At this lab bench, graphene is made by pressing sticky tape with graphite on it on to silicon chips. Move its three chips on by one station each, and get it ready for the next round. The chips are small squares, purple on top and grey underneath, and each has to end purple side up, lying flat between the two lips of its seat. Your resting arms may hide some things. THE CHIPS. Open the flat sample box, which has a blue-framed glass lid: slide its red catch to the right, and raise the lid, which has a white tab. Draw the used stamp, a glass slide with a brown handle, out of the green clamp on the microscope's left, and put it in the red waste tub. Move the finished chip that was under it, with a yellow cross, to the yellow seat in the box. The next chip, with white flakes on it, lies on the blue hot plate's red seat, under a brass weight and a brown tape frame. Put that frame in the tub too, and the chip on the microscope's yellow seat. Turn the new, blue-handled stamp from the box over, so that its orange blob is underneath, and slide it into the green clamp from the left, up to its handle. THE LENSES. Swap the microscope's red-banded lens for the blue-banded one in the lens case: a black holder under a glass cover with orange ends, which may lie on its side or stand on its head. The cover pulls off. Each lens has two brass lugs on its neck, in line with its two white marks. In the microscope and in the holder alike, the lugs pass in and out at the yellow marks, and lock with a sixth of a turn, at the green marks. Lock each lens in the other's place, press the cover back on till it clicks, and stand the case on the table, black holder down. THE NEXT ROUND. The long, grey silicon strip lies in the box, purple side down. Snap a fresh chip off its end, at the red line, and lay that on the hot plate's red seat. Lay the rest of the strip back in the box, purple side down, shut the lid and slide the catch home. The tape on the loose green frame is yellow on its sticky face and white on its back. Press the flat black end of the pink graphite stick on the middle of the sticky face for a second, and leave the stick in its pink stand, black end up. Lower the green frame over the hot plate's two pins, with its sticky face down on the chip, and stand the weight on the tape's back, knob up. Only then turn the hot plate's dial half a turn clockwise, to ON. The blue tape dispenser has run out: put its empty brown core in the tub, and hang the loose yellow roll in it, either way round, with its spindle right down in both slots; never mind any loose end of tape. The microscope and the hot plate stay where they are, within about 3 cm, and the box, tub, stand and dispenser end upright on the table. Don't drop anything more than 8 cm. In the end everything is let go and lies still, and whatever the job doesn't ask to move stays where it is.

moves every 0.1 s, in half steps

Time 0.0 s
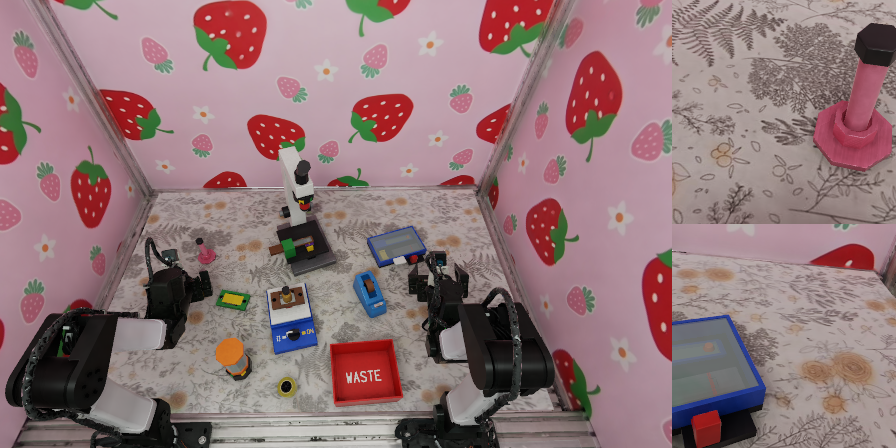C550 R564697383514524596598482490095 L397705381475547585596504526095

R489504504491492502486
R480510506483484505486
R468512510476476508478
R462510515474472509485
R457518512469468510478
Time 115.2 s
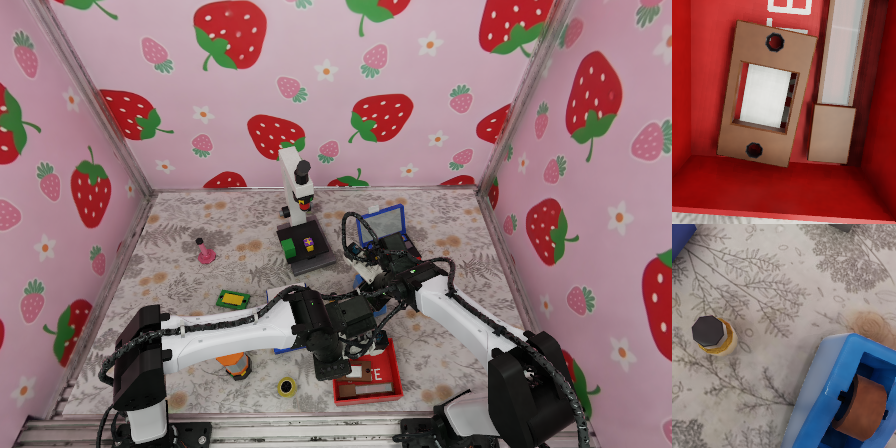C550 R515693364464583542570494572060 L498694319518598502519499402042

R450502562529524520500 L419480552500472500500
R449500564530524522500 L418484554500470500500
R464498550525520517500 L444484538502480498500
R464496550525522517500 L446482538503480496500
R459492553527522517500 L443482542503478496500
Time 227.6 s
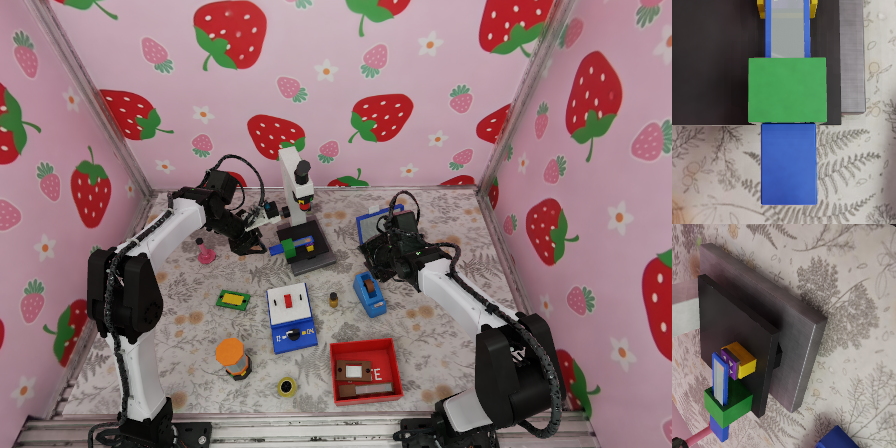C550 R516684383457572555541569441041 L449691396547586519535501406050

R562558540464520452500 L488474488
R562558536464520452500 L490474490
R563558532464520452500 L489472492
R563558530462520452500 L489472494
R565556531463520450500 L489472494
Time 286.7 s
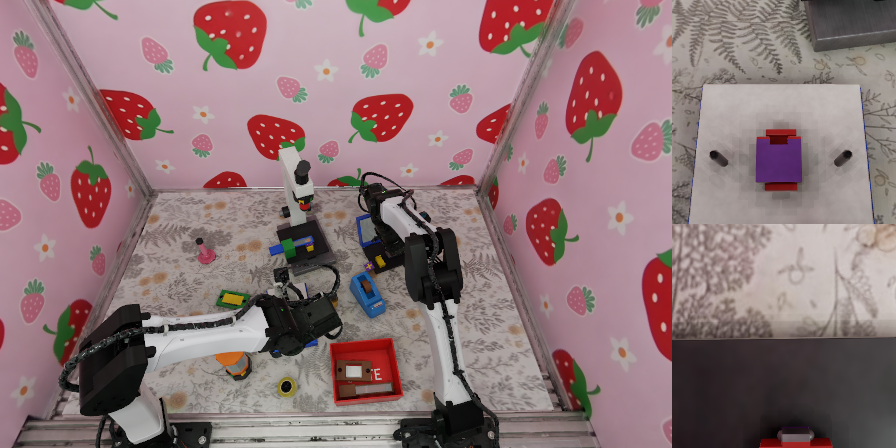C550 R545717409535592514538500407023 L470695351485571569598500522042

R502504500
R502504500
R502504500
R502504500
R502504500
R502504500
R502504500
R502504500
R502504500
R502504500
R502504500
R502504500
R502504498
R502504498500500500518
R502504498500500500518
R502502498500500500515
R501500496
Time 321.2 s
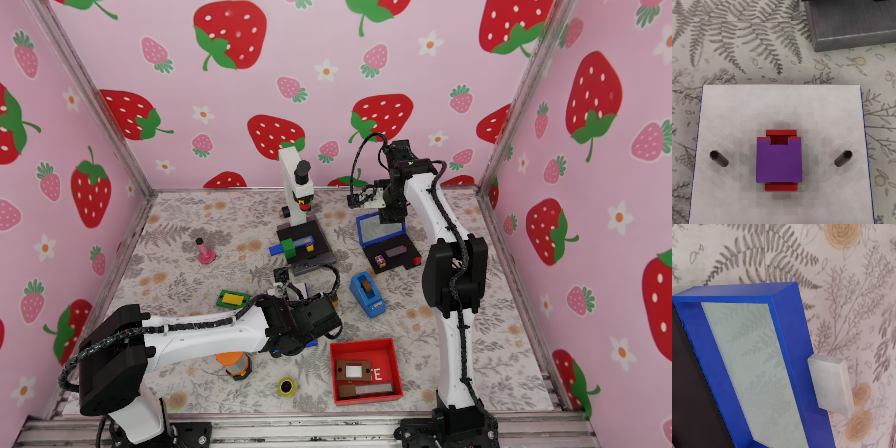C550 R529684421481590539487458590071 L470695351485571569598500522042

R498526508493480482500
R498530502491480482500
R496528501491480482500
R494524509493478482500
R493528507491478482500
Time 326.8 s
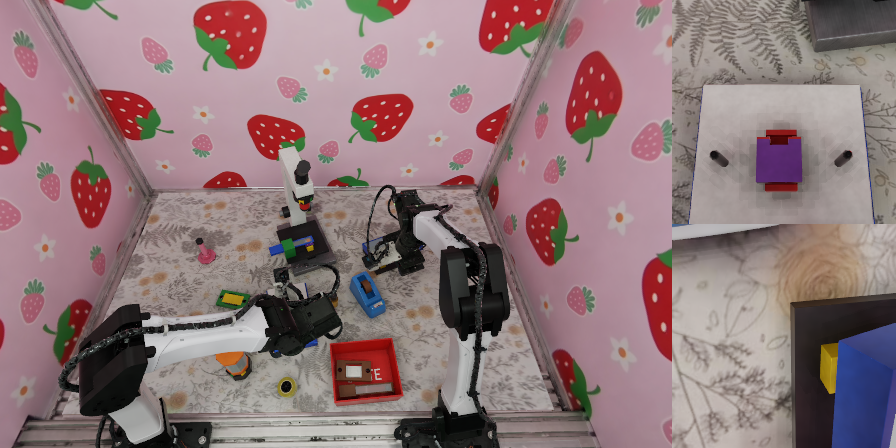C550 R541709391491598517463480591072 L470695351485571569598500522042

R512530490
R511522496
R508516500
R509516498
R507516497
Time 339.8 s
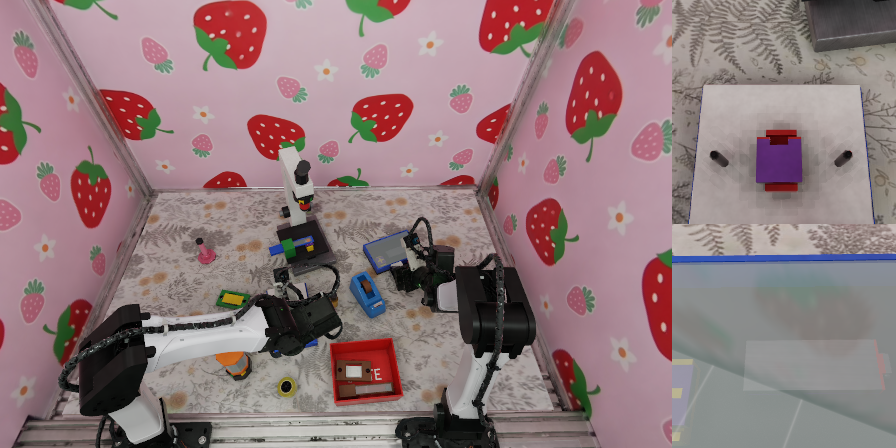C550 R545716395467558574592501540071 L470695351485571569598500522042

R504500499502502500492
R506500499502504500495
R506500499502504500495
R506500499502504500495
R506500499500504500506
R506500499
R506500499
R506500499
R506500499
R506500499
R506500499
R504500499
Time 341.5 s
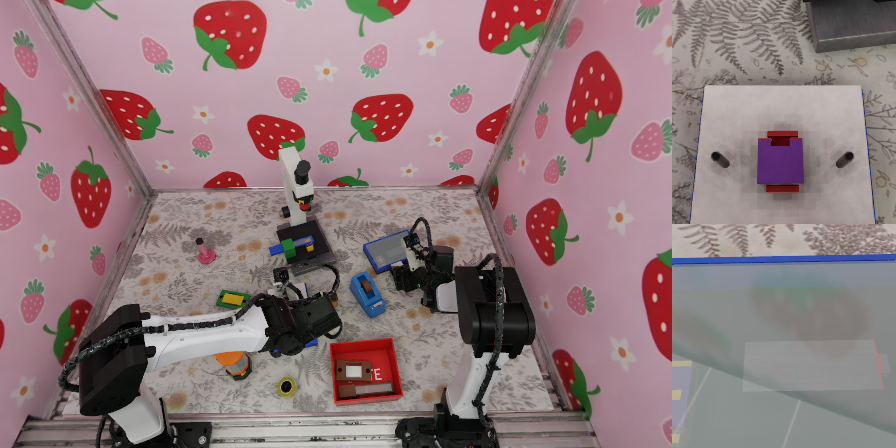C550 R546716396469558575592500538079 L469695352483571568597500524042

R499500496500498500510 L417476519500472500500
R495502495 L429478511500478500500
R495502493 L427478506500478500500
R497500495 L422480505500476502500
R499500496 L406480511499470504500
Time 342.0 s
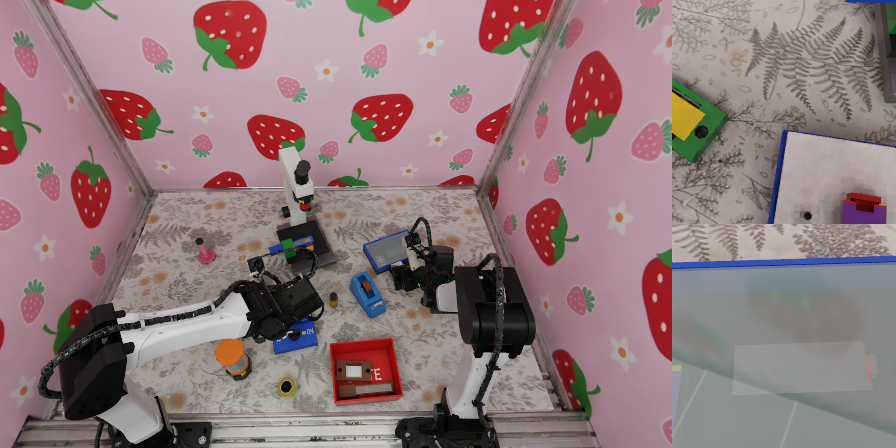C550 R546715396470557576593500537084 L456690356474571565592498539042

R499500496 L427484506499476504500
R503490486 L428482505499478504500
R506482479 L422480503499476504500
R510472469498496500500 L405474508499470504500
R505476474498494498500 L428480505501478504500
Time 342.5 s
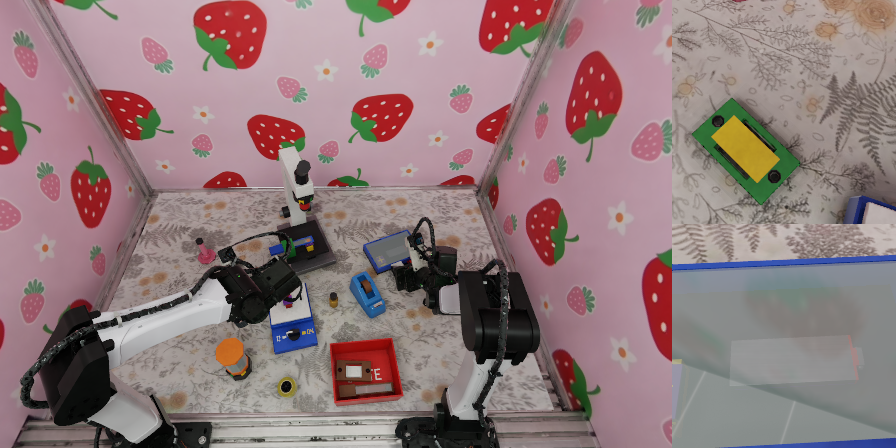C550 R548713394471557577594500535084 L442686359463572559584498554042

R506474471498492498500 L430482503499478504500
R506474467496492499500 L426480504499478504500
R506470456494492499500 L409474509499472504500
R499478465494490499500 L430476505502478502500
R493478460494488501500 L436476504502480502500
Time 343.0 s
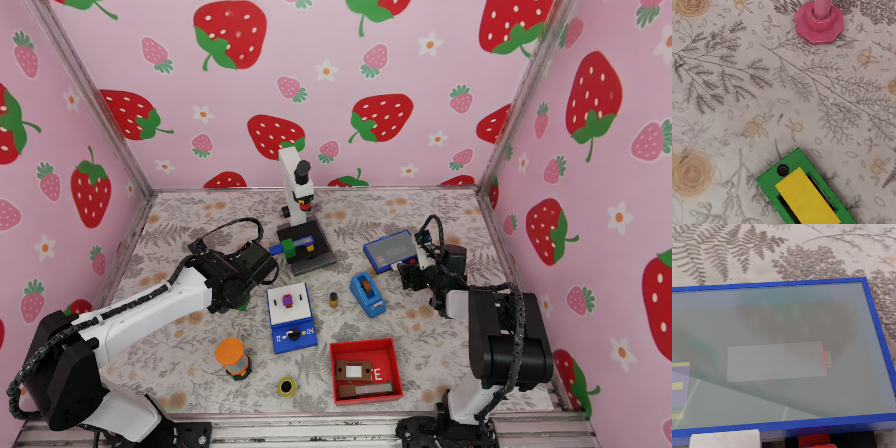C550 R551705391473555579594499533084 L428684361454572552574499567042

R493482454492488500500 L431474507502478502500
R494472446492488500500 L416466512502474502500
R492478458494488501500 L437468510502480502500
R464488452488484498500 L441466509502482502500
R440500444481480494500 L435466510502480502500
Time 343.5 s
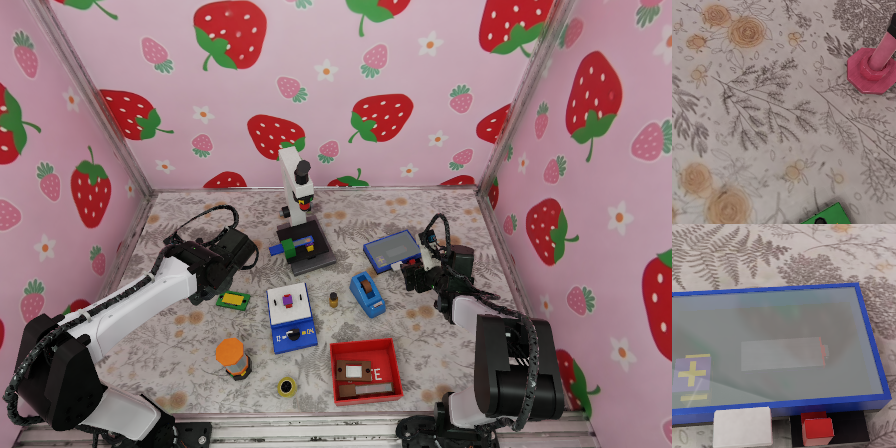C550 R550699386472556578594499534084 L415680364446572544563499578042

R423498434479478492500 L418464513501476504500
R439502448483482493500 L439470509501482504500
R447506449481486490500 L443470509499484504500
R443508446478488490500 L437470510499482504500
R426500441478486490500 L420468515499476504500
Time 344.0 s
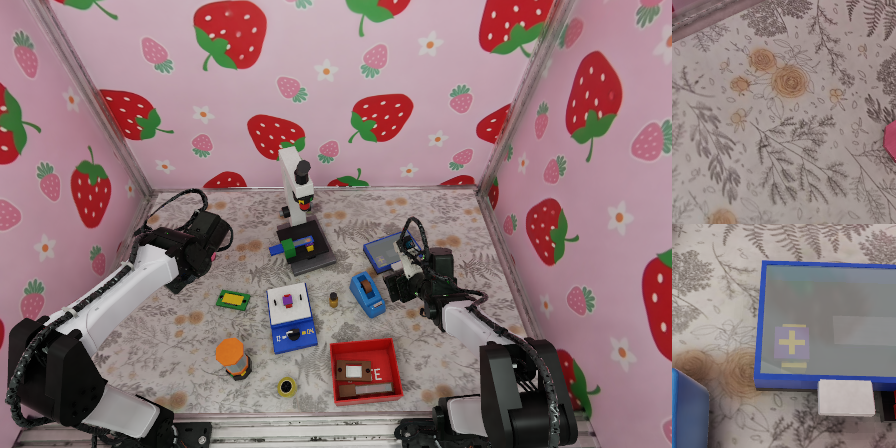C550 R537698377468563570590497544084 L401675366440571536549497587042

R443492457485488493500 L437478510497482504500
R448486462487490491500 L441484511493484505500
R445486457485492491500 L437484512493482505500
R430480450484488489500 L424478516493476503500
R446480461487490491500 L441484511495482503500
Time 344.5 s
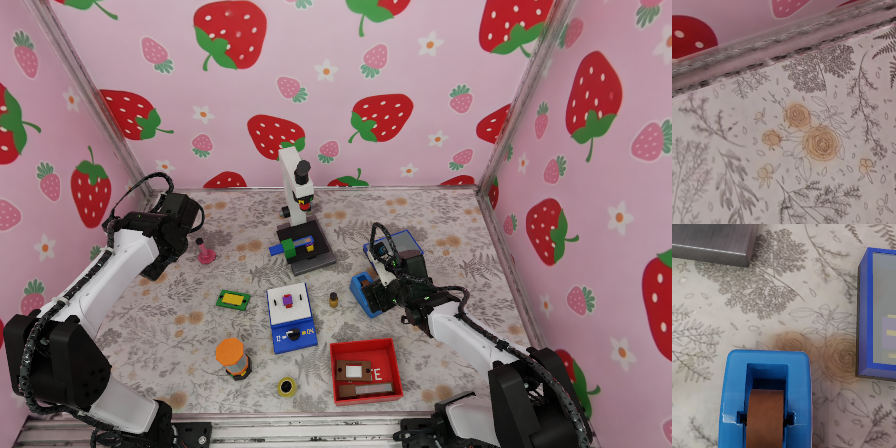C550 R522696369465570563586497552084 L387671369435571526534497594042

R454482463487492491500 L443484509495484503500
R449486456486492489500 L439484511493482503500
R434482449484490489500 L424478516493476503500
R449484460487492491500 L441486511494482501500
R457490461486494489500 L471496503494492501500
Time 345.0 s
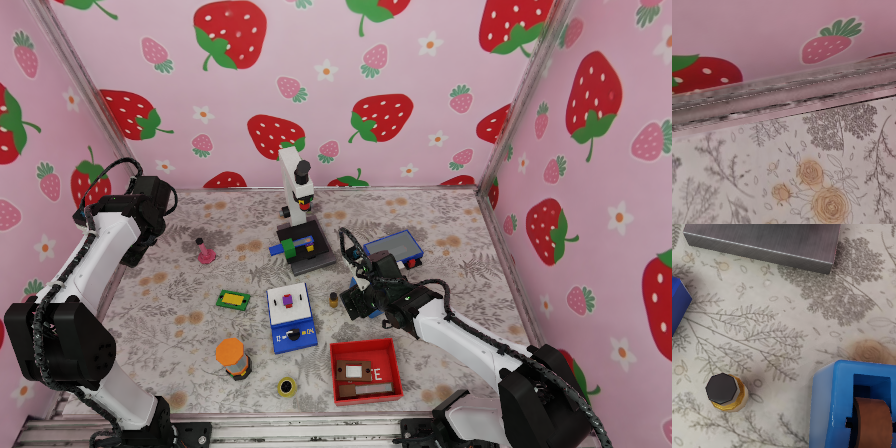C550 R510692363464573558582496556084 L374667372432571517520496598042

R454498454482492486500 L494502497494500501500
R439494448481490484500 L500502500494502501500
R453492458484490487500
R457494459484492487500
R456496455483492484500
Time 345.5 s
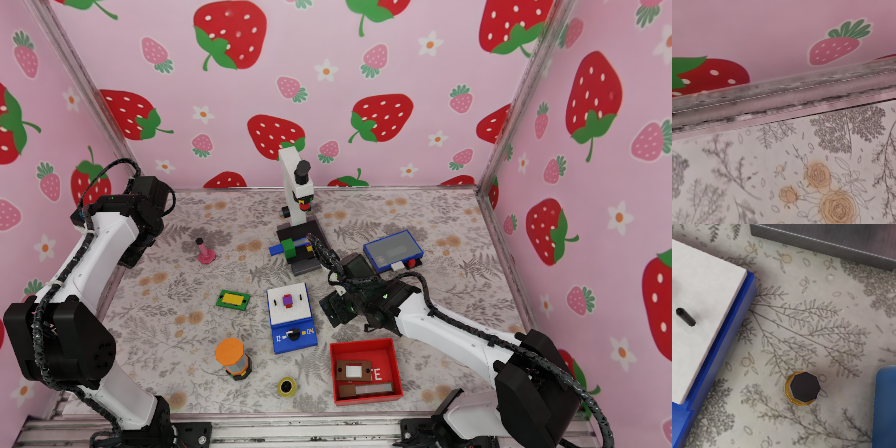C550 R499690356465579551579496561084 L374667371431571515520498598042

R441494448481490484500 L501502504
R456494455484490487500
R462494456485492485500
R460496454485492483500
R441492446483488482500
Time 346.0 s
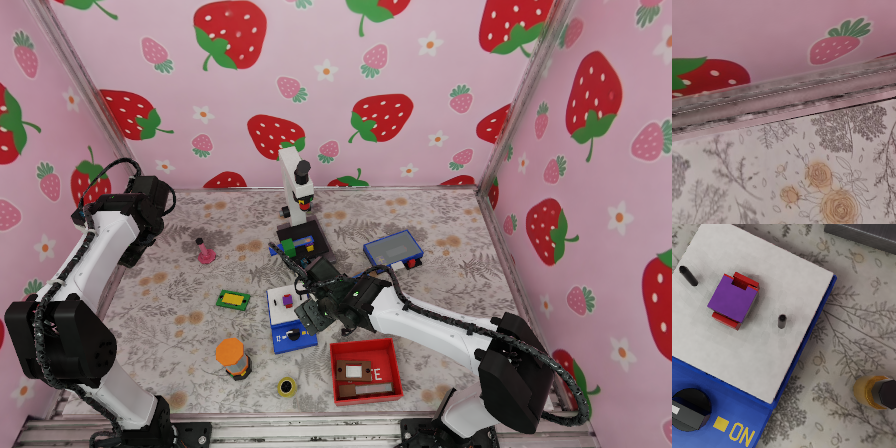C550 R486688349467584543576496565084 L374667371431571515520499598042

R460496456485490485500
R466496455485490483500
R462496452483490482500
R447492447483488481500
R462496452485488483500
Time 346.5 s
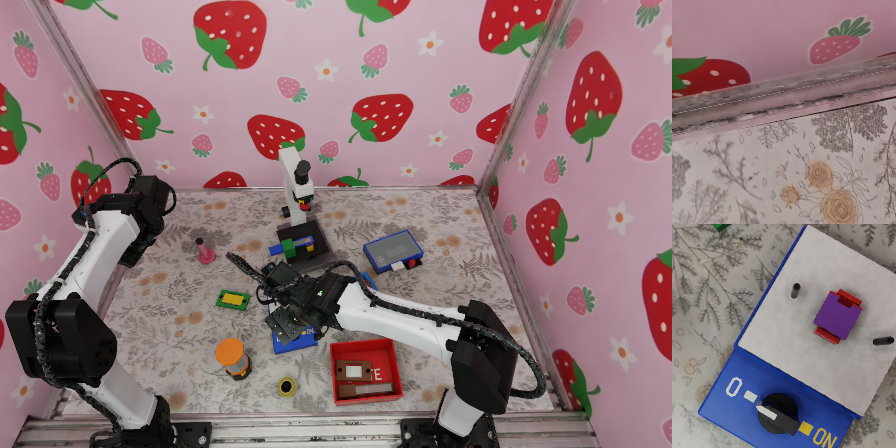C550 R472685342467587536571498570084 L374667372431571515520499598042

R468498453485490483500
R467498451483490481500
R447492445481486480500
R465496450485486481500
R471500448483486481500
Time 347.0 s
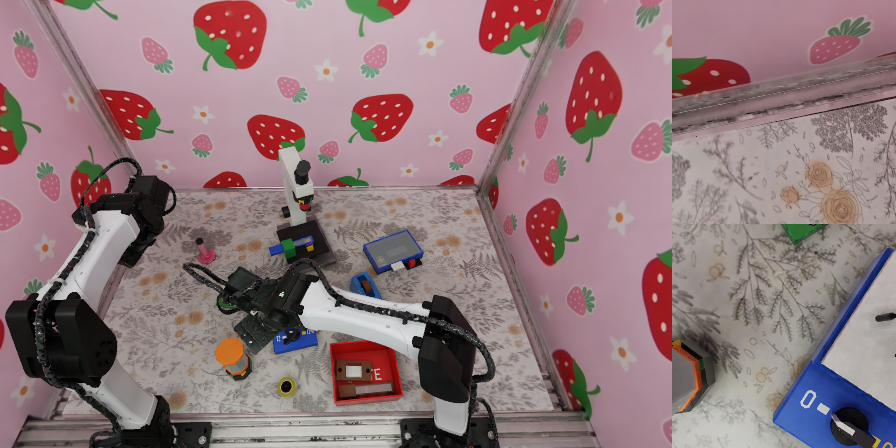C550 R460682336470590530568498574084 L374667372431571515520499598042

R472500444482486478500
R456496441480486478500
R470502443481486480500
R486506446481488480500
R499508453482488478500
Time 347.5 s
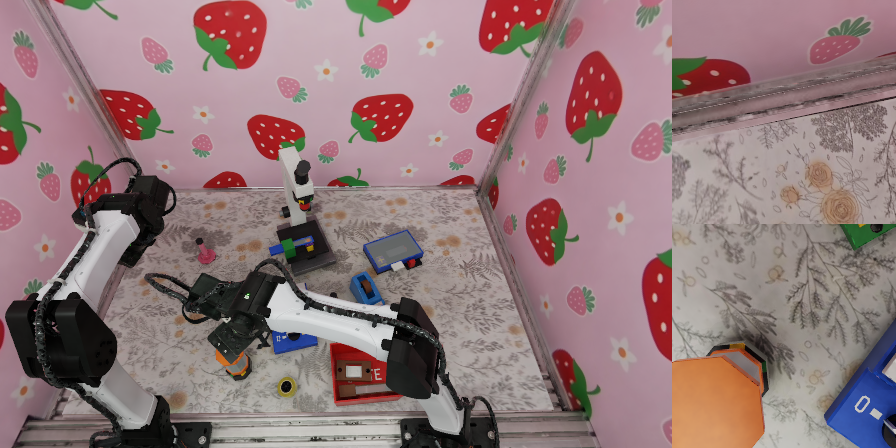C550 R449680330473593524564499577084 L374667372431571515520499598042

R492504458483488481500
R492506456485488483500
R502510458485488481500
R508510461485490483500
R508508467487490483500
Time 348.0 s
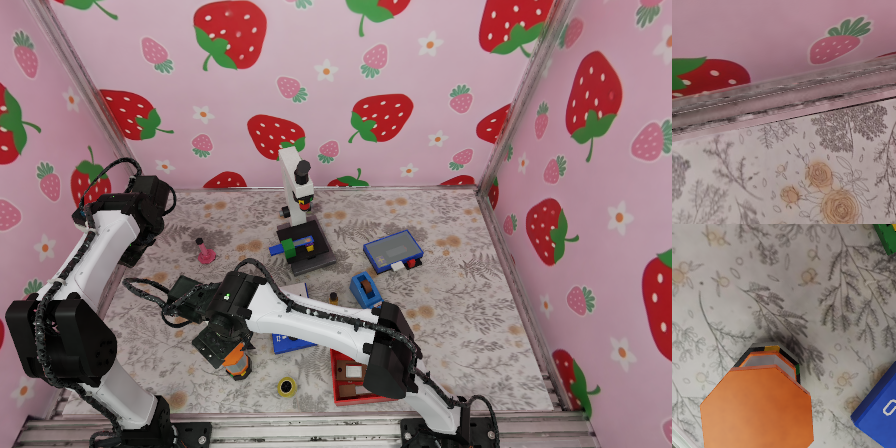C550 R444679327475595520562500578084 L374667372431571515520499598042

R508508467487490483500
R506508467487490483500
R507510465487490483500
R514514468489490484500
R520514471489492486500
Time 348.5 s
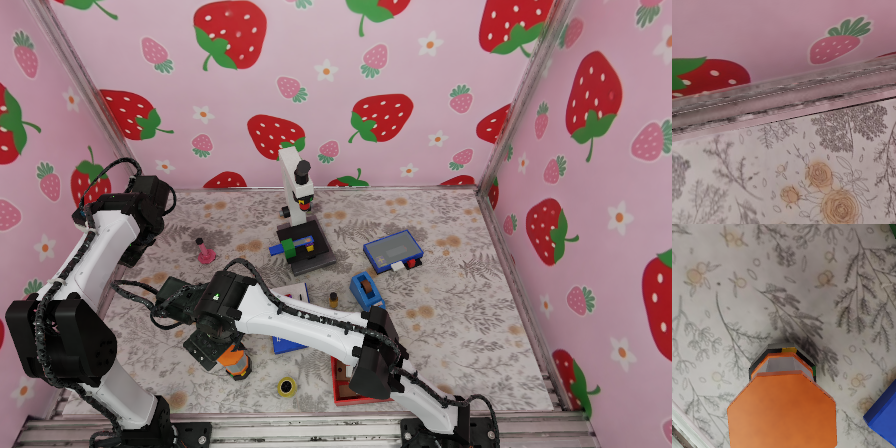C550 R441678325476595518561500579084 L374667372431571515520499598042

R523514476490492486500
R521512477490492488500
R521512477490492488500
R519512477490492488500
R520512479490492488500
R520512479492492488500
R518512479492492488500
R518512479492492488500
R520512479492492488500
R518512479492492488500
R520512479492492488500
R520512479492492488500
R518512479492492488500
R518512479492492488500
R518512479492492488500
R518512479492492488500
R518512479492492488500
R518512481492492488500
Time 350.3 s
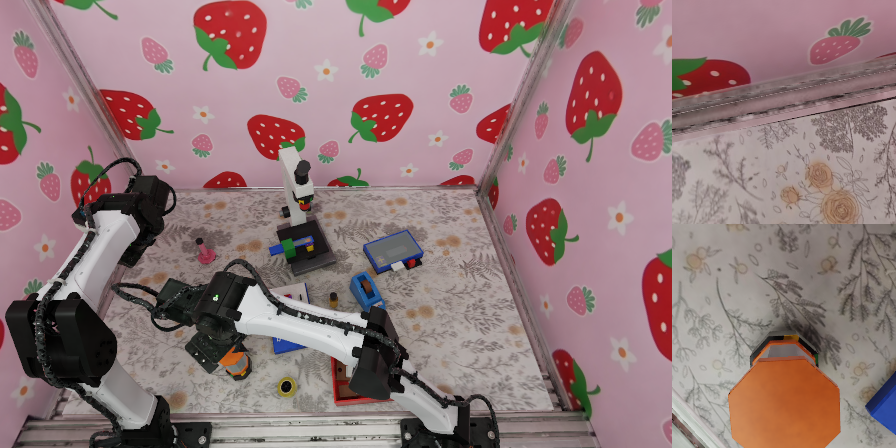C550 R442679324478596516561501580084 L374667372431571515520500598042

R513508486494494491500
R507506493497496495500
R503502496
hold
hold
R495526503
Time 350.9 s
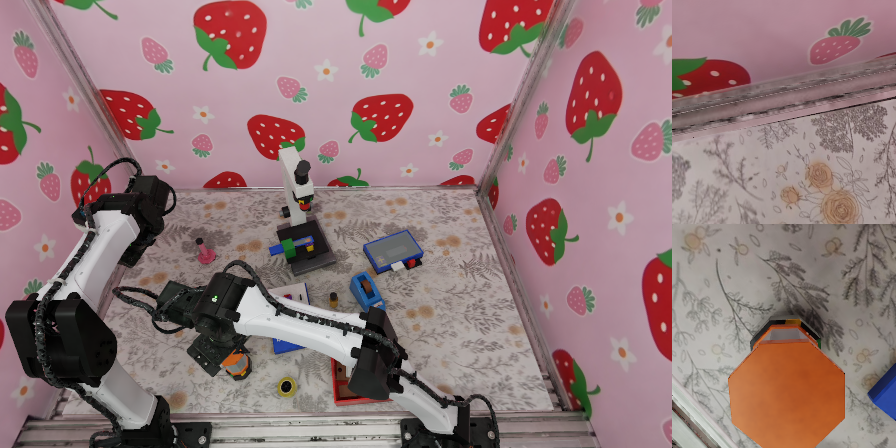C550 R443680322481597514560500580084 L374667372431571515520500598042

R491548506498496500500
R490544508
R481530513501496506500
R477520514502498511500
R479524514502498509500
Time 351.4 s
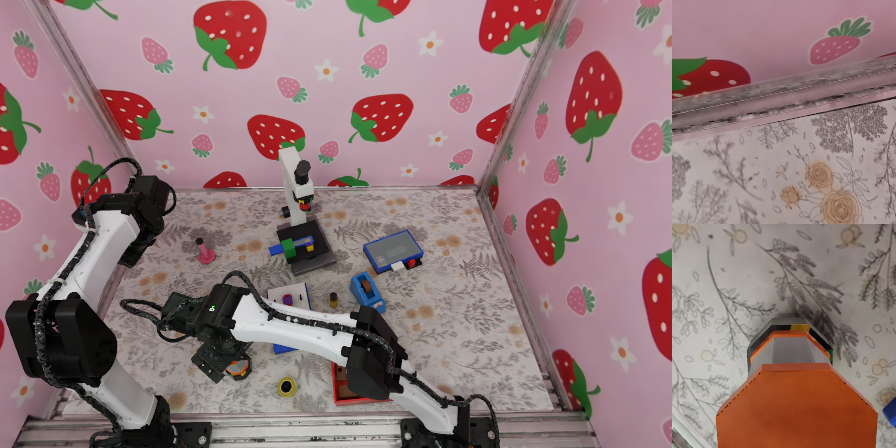C550 R443689322483598512558500582084 L374667372431571515520500598042

R486516511503498507500
R485510513503500507500
R487510514503500507500
R490514512
R491516513
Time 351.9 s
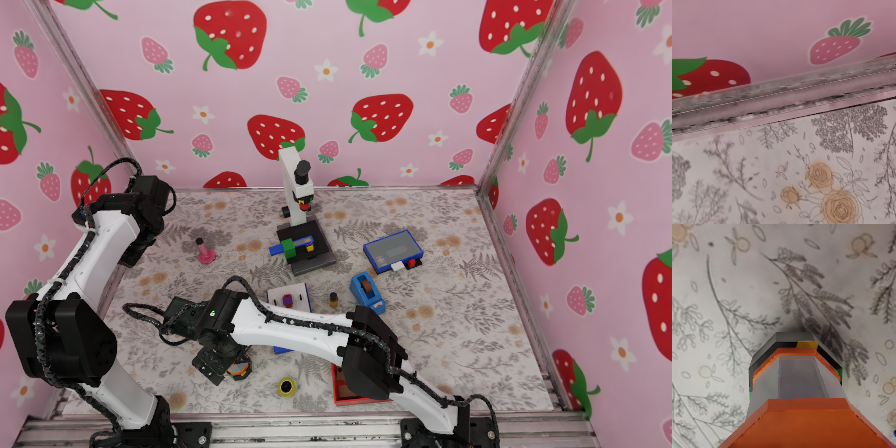C550 R441694322482598512557500582084 L374667372431571515520500598042

R491508513
R491510513
R493514513
R495516513
R495512513
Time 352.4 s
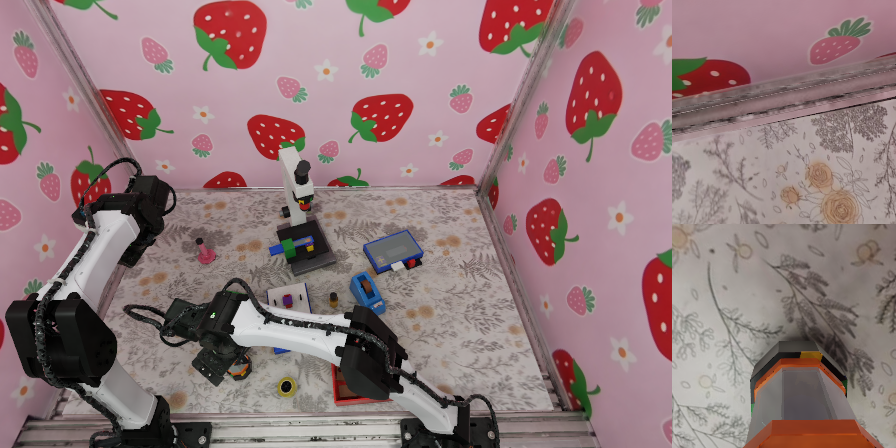C550 R440696322481597513556500583084 L374667372431571515520500598042

R495508513
R498506512
R500508512
R500508512
R500508512
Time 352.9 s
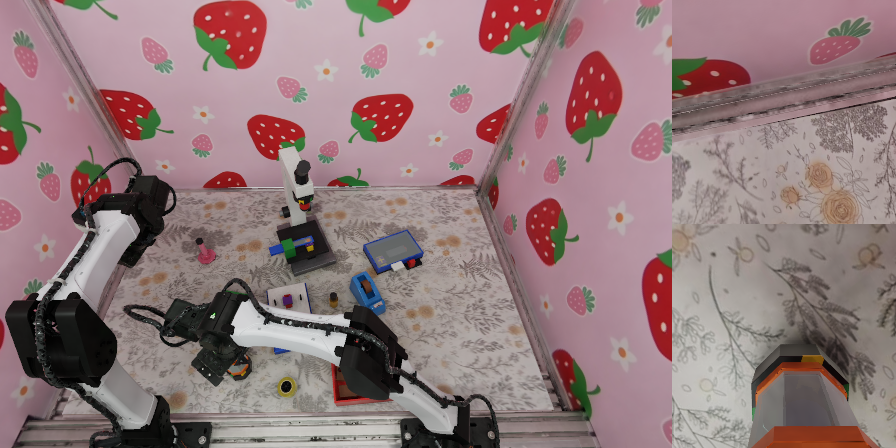C550 R440696322480597513556501583084 L374667372431571515520500598042

R500506512
R500506512
R500506512
R500506512
R500506512
R500506508
R501506504
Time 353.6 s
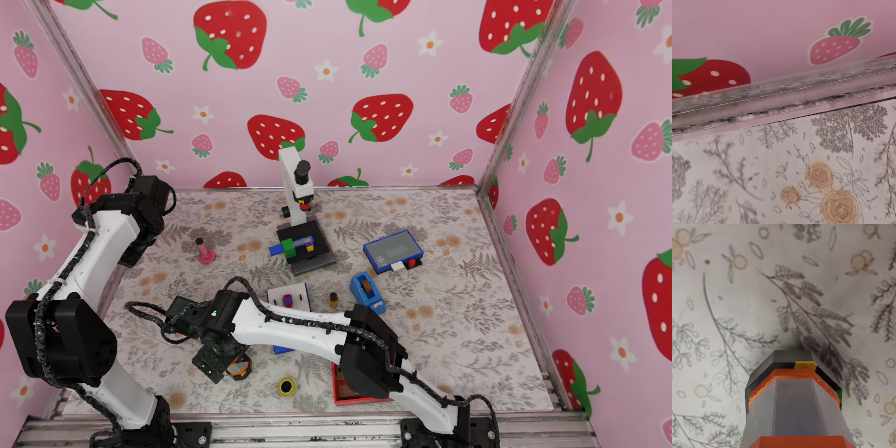C550 R440696324480597513557501582084 L374667372431571515520500598042

R500506502
R500506500
R500506500
R500504502
R500504502
R502504502
R500504500
R500504500
R500504502
R500504502
R500504500
R500504500
R500504502
R500504502
R500504500
hold
R500504502500500498460
R500504502500500498460
R500504500500500500460
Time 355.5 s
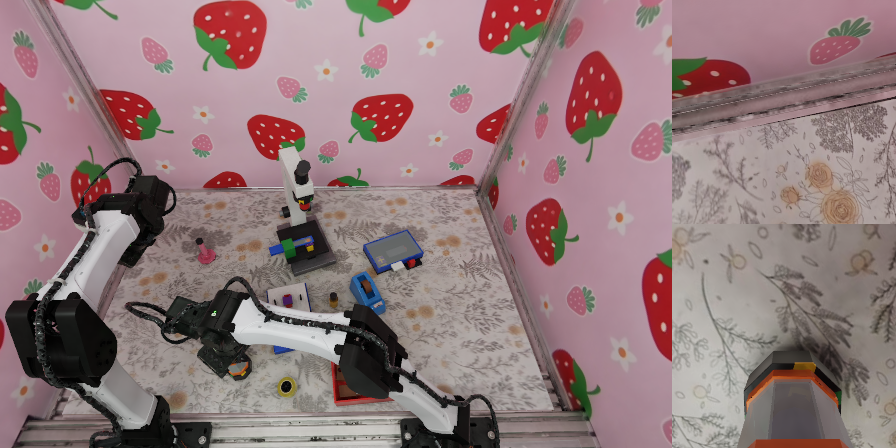C550 R440696324480597513557501582058 L374667372431571515520500598042

R500504500500500500460
R500504500500500500460
R500504500500500500460
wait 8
R502482500
R502458500
R502436500
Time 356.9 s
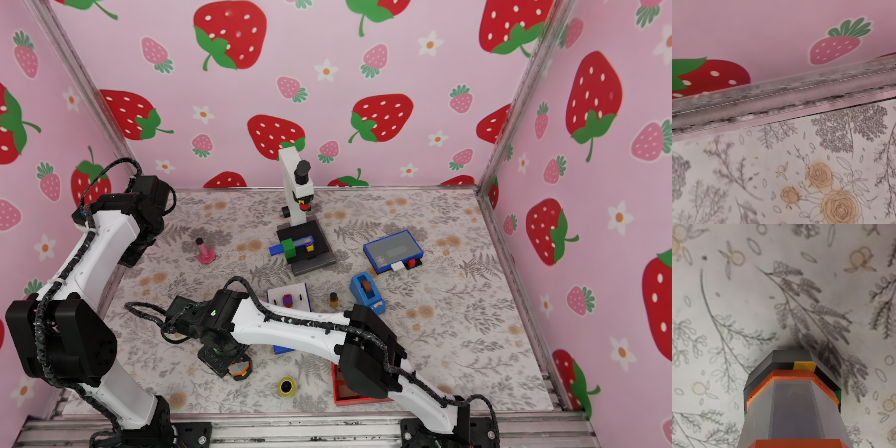C550 R440695324481597513557500582058 L374667372431571515520500598042

R500416500
R500426500
R507450497
R513476496
R511484498
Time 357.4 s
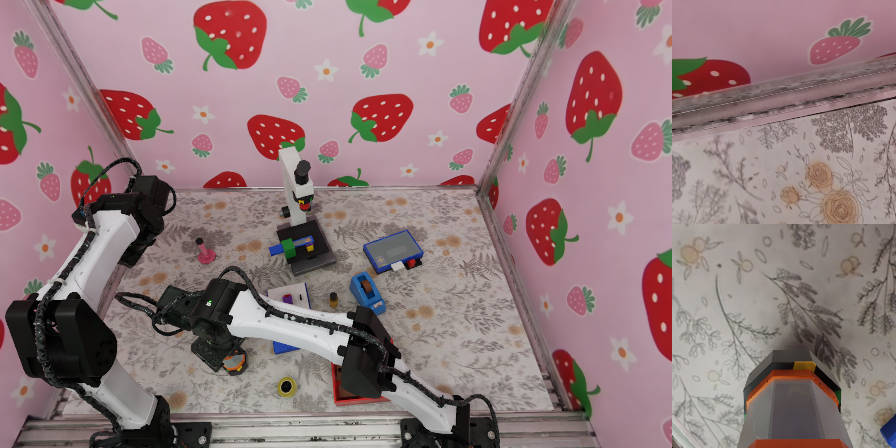C550 R440688324481597513557500582058 L374667372431571515520500598042

R504482499
R500482500
R500482500
R500480500
R498480502
R498480500
R498480500
R498478502
R498478500
R498478500
R498478502
R498478502
R498478502
R498478500
R498478502
R498478502
R498478502
R498478502
R498478502
R498478500
R498478502
R498478502
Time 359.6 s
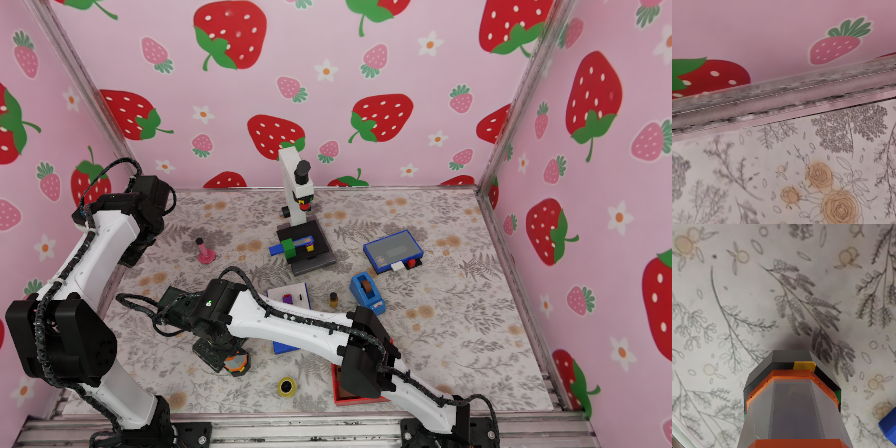C550 R441688324482598512557500582058 L374667372431571515520500598042

R496478501
R496478501
R510472512491508513490 L519518518503512493500
R523468521484514521490 L536536535507522483500
R526464523483516523490 L542540537508524481500
R527438530481520533490 L552544547511532476506
R515416527481522545490 L560540556515538472506
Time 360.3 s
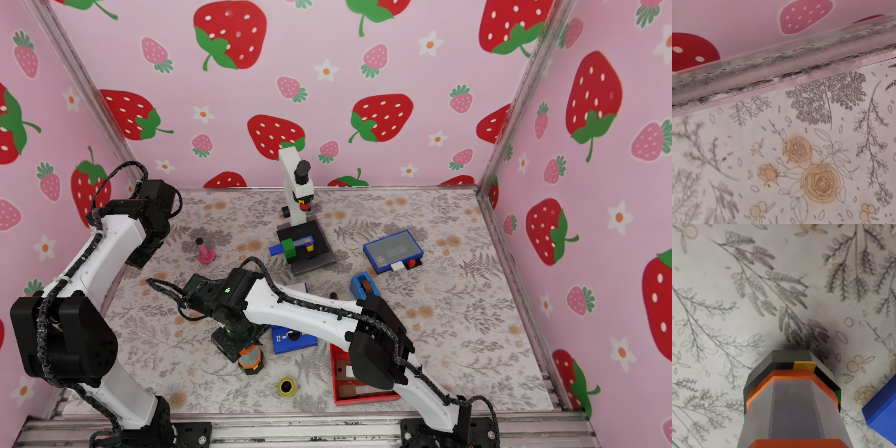C550 R448692328482598504564509577058 L378674376438576521530498595046

R505420515486516542490 L550528546515532476500
R509424516482518541490 L557522552519536475500
R511430518479518545490 L562516557523540474500
R522436523473522546490 L574518559525548474506
R529428530470524549490 L579516564527552475506
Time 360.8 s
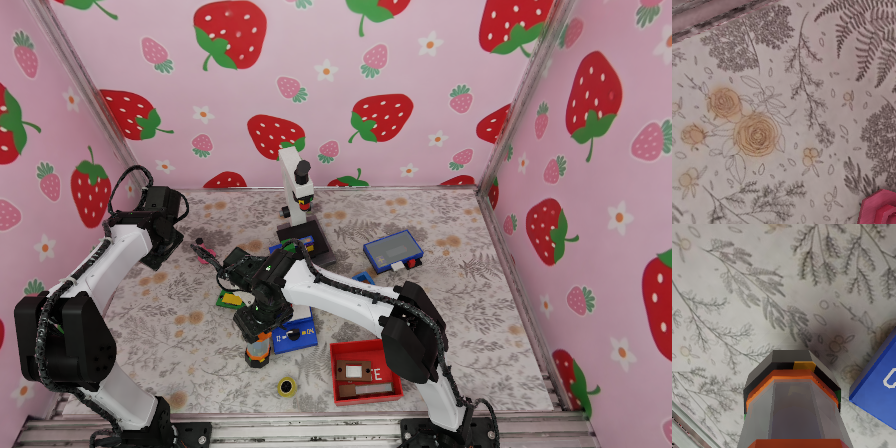C550 R457688334467594493571530564058 L387683383455581537548488587052

R521420530472526552490 L581506564531554475506
R517418526471524554490 L583498565533556476500
R517418519471522554490 L584488561537556479505
R517420519471520554490 L586482559538558481500
R518420522471520554490 L587474555540558483505
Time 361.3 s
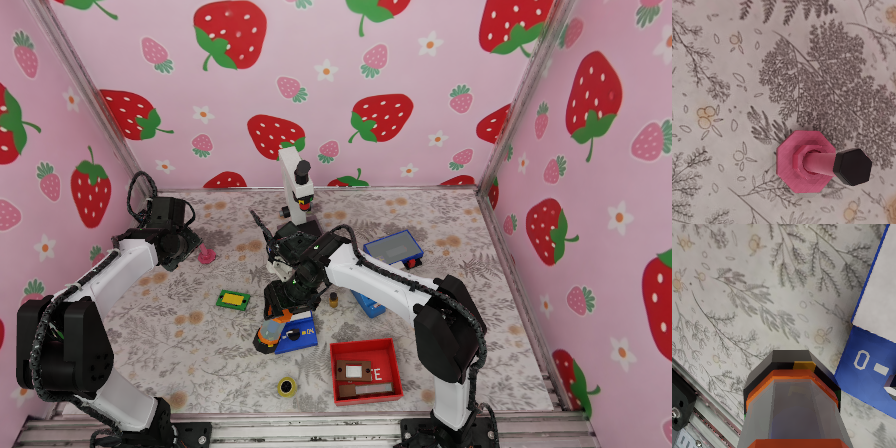C550 R466684342447583486574554540058 L399688391478580555568472568059

R518420522471520556490 L586468551541558486500
R520418522471520556490 L587462547543558488505
R521416520471518556490 L586456541543558488500
R521412520473518556490 L587450537545558490505
R521412520473516556490 L586446531547558491500
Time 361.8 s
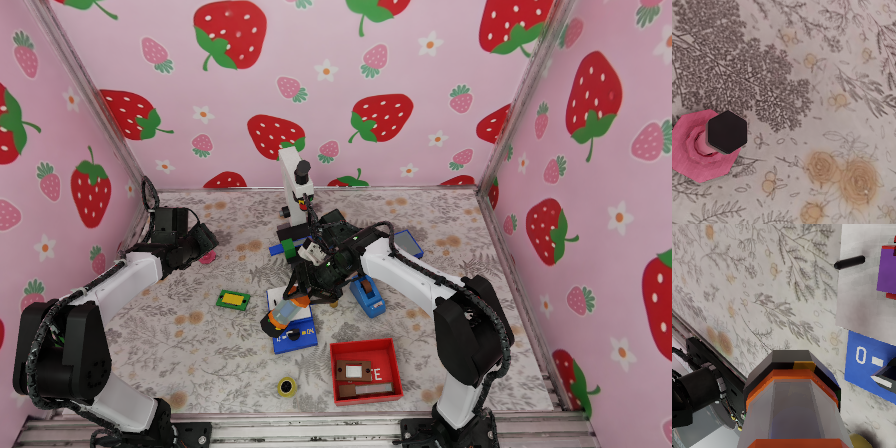C550 R476681350428567483566574513058 L411689396501572570582459541067

R523412519473516556490 L585442522548558493505
R525410519475516556490 L584438516550558495500
R527410519475516556490 L584434510552558496505
R527408519475516554490 L582430506553558498500
R528406522477514555490 L580426499555556498505
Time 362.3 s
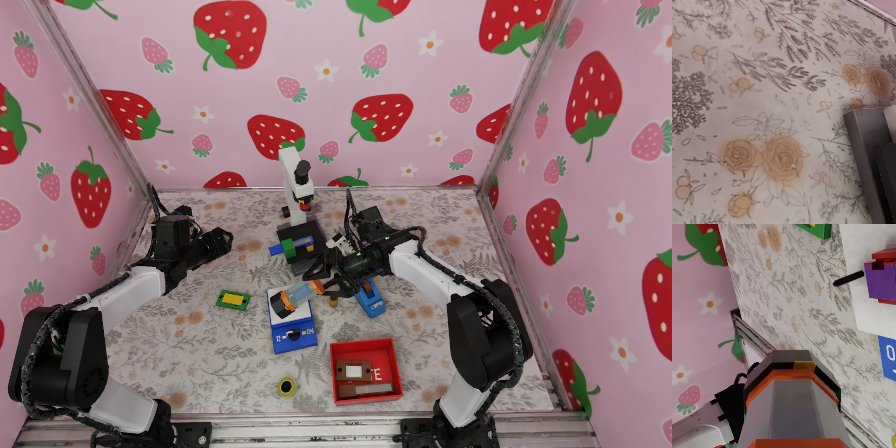C550 R485677357413547488549586485058 L423688396524559578588453508074

R531406520477514555490 L580424495557556499500
R533406521477514555490 L578422486557556501505
R535406521479514555490 L577420480559556501500
R519410510491504545490 L574420474559554501500
R502416498501494535490 L573420467561554501500
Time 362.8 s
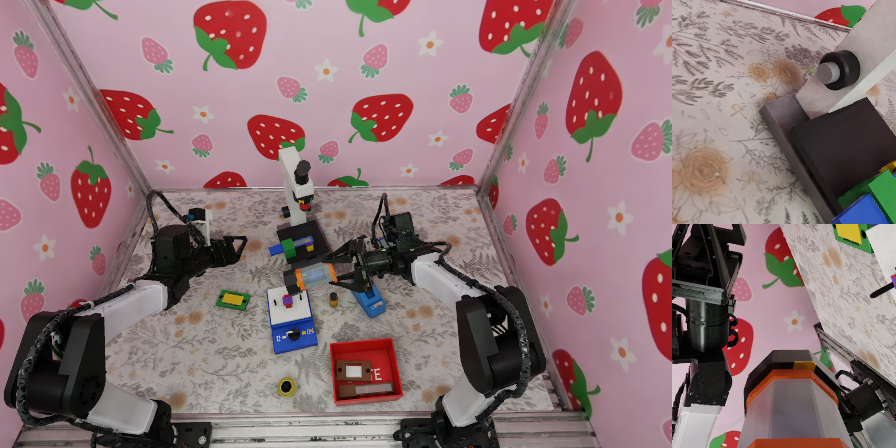C550 R493674363404528498527588461058 L432684394542544579587455478079

R492420488511488527490 L571420461560554503505
R491430482512486521490 L568420454562554504505
R494440480513488517490 L565420447564552506500
R496444481513488515490 L564422441564552506500
R496444481513488515490 L561424434564550506500
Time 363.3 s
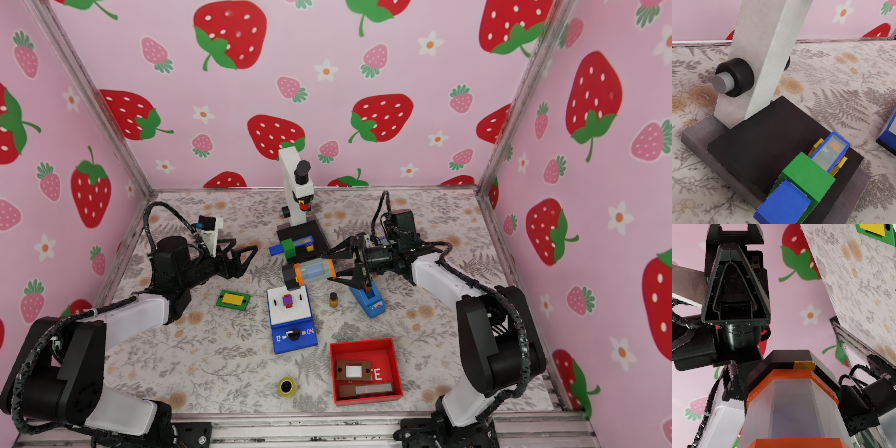C550 R492671364403523498522589460058 L442679387562526574578468445084

R496444481513488515490 L558426430566550507500
R496444481513488515490 L553430425566550507500
R495446483513490515490 L552432420566550507500
R495446483513490515490 L549434416566548507500
R496446481514490513490 L548436409568548507500
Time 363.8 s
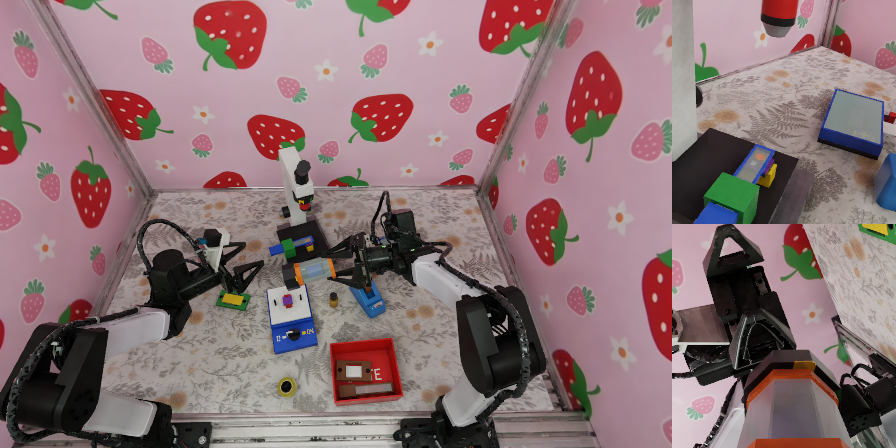C550 R492671365403523498522589460058 L450675376578511562563489423084

R496446481514488513490 L543440404568546507500
R496448481514488513490 L539446404568546507500
R496448481514488513490 L535450405566544507500
R496446481516488513490 L529454410562540506500
R496446481516488513490 L524460417556534507500
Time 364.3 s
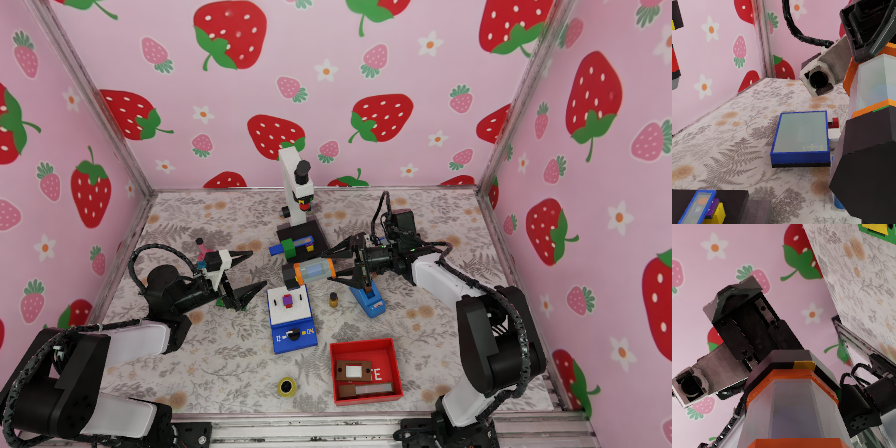C550 R492671364403523498522589459058 L455671364588500547546513412084

R496446481514488513490 L519464434544526504500
R496446481514488513490 L515468442538524503500
R496446481514488513490 L513474445534522502500
R496446481516488513490 L513480445532522502500
R496446481516488513490 L510480447530520502500
